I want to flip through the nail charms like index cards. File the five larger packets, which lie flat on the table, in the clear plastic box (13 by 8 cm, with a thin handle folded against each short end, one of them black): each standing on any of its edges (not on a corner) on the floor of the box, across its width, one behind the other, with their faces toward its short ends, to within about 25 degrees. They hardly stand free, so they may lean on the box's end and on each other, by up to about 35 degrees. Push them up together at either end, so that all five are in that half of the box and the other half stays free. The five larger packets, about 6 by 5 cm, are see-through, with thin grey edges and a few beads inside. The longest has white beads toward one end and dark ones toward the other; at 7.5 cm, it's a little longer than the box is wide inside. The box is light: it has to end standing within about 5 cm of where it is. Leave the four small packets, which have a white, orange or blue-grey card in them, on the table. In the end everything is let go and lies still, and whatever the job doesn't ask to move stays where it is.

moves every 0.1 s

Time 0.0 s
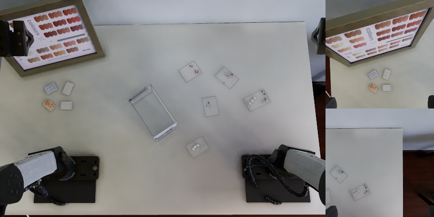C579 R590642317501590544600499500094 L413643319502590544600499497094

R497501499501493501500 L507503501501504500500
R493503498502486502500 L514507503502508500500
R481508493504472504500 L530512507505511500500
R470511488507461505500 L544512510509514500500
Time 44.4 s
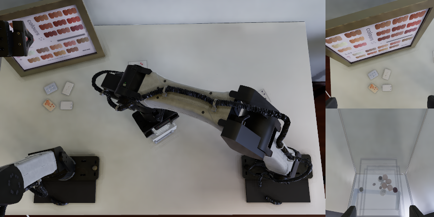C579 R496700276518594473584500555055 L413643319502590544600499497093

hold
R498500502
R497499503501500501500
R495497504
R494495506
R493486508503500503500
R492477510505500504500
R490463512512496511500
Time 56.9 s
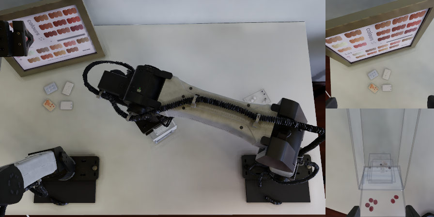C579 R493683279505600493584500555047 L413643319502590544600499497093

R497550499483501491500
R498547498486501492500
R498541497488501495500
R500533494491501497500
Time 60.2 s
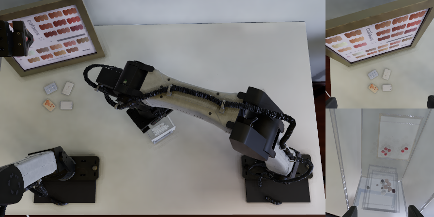C579 R491695281510598482574504567052 L413643319502590544600499497093

R501470512507444508494
R499474512507443508500
R499479512506443507495
R497480512506443508500
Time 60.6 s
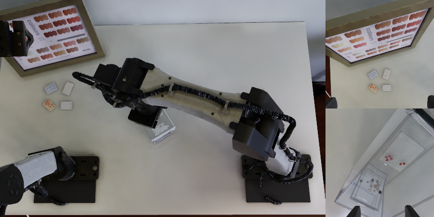C579 R490692284509599489530508595045 L413643319502590544600499497093

R495481513506445508495
R494484513506446508500
R491485513506451509500
R490486514507455510500
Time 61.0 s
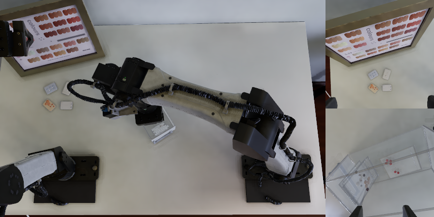C579 R489692285509599492481510598041 L413643319502590544600499497093

R491486513506462510500
R493487512506468509500
R497488510506477507500
R499488507506483505500
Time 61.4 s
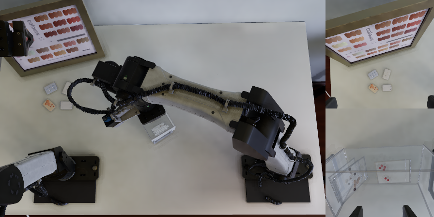C579 R488693287506600494453508588041 L413643319502590544600499497093

R499485506506489505500
R499483506506494505500
R499483505505497505500
R500483504505498505500
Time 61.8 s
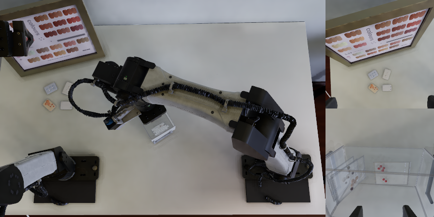C579 R488693288505600494448508585041 L413643319502590544600499497093

R500483504505499504500
R500484504505499504500
R499490503503500503500
R499496502
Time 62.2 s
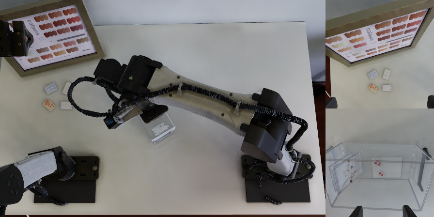C579 R488689288501600498447502585041 L413643319502590544600499497093

hold
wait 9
R499505502500501500500
R498509504500503500500
R496516505501503501500
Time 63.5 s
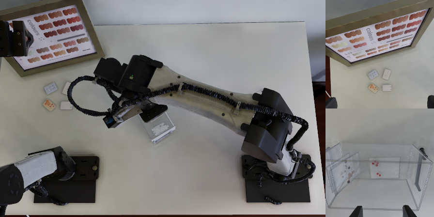C579 R487689289500600499447501585041 L413643319502590544600499497093

R494523505501503502500
R495529503501503501500
R495532503
R496532503
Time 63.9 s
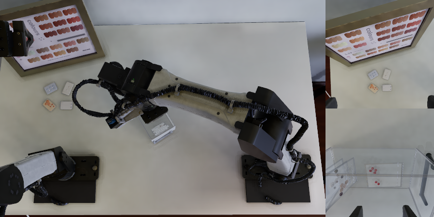C579 R487696290500600499448500585041 L413643319502590544600499497093

R497533502500502500500
R497531502
R498530502
R499529501
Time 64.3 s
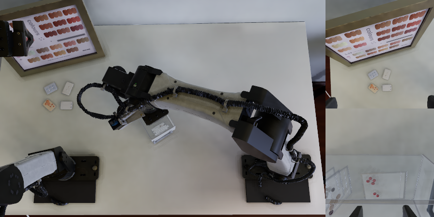C579 R487704290498600500448499585041 L413643319502590544600499497093

R500528500499502497500
R500524500499502497500
R501522499499502497500
R503518499499502497500
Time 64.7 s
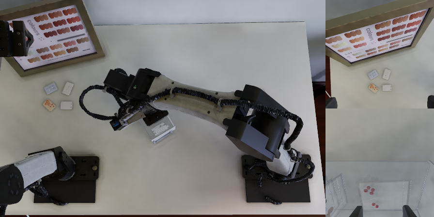C579 R487708290499600500448500585041 L413643319502590544600499497093

R503515499499502497500
R502512499499502497500
R502512499499502497500
R503512499499502497500
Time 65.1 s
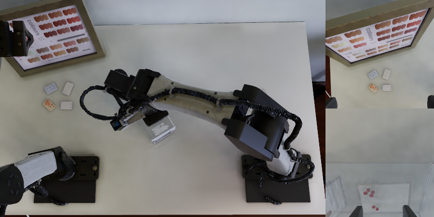C579 R487708290499600500448500586041 L413643319502590544600499497093

R502510499499501497500
R502506499
R501502499
hold
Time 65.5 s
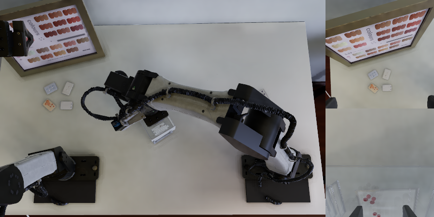C579 R488711290501600499449502586041 L413643319502590544600499497093

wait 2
R500501499
R499502499
R499503499
R499504500
R499504499
R500503499
R500503499
R500503498
R501502497
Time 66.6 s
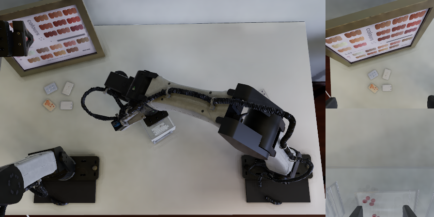C579 R488712290501600499449502586041 L413643319502590544600499497093

R501502496
R502501495
R503501494
R504501493
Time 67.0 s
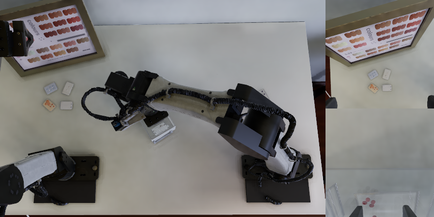C579 R488712290501600499450501586041 L413643319502590544600499497093

R504500491
R504500491
R505500490
R505500490
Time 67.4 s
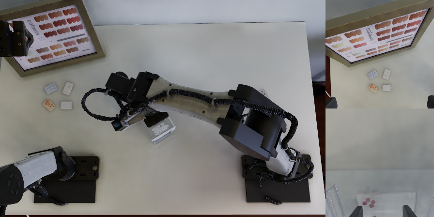C579 R488712290500600500450500587041 L413643319502590544600499497093

R505500490
R505498490
R505497490
R505496492
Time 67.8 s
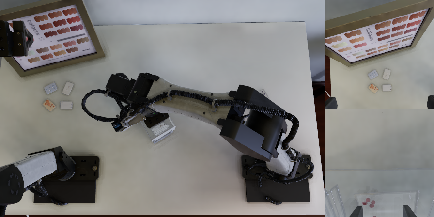C579 R488712289500600501450500587041 L413643319502590544600499497093

R504495492
R504495492
R504495493
R504495492
R504494493
R504495493
R504495495
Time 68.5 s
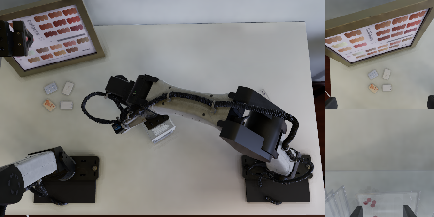C579 R488712288502600500450501586041 L413643319502590544600499497093

R503495498
R502495499
R500496500
R498496501
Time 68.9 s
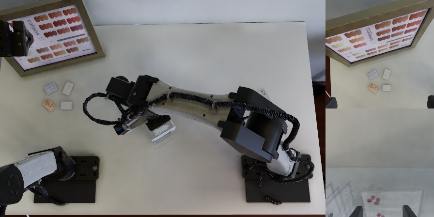C579 R490712287504600499449503586041 L413643319502590544600499497093

R497496502
R496496501
R496497501
R497498501
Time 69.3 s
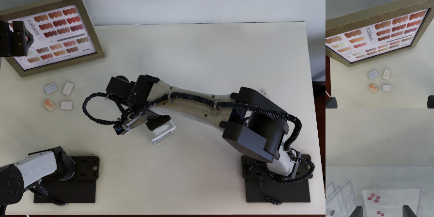C579 R490711287503600499449502586041 L413643319502590544600499497093

R497499501
R497499502
R498500502
R498499502
R497499501
R497500501
R497500501
R498500502
R498499502
R497499502500500501507
R496499502500500501507
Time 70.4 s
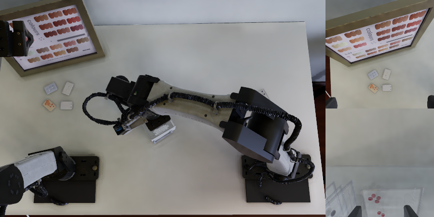C579 R490711287503600499449502586046 L413643319502590544600499497093

R496499502500500501514
R496499502500500501510
R497500502500500501505
R497500502
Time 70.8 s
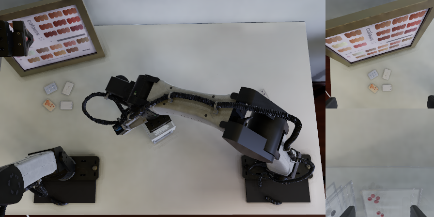C579 R489711287502600499449502586057 L413643319502590544600499497093

R498500502
R498501502
R500502501500500500507
R500502501500500500507
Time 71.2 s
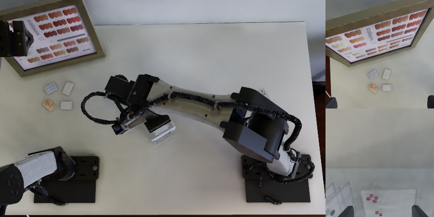C579 R489710287501600499449502586062 L413643319502590544600499497093

R500502501500500500505
R500502501
R501502501
R501502501
R501502501500500499505
R502502500500500499505
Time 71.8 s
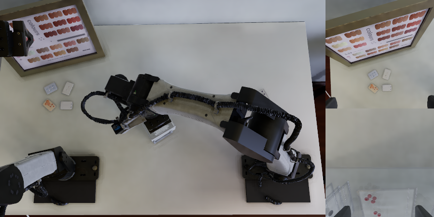C579 R488710287501600499450501586068 L413643319502590544600499497093

R501502500
R501502500
R501502500
R501502500
R501502500
hold
R501502501501500500500
R500502502503500501500
R499502503504500501500
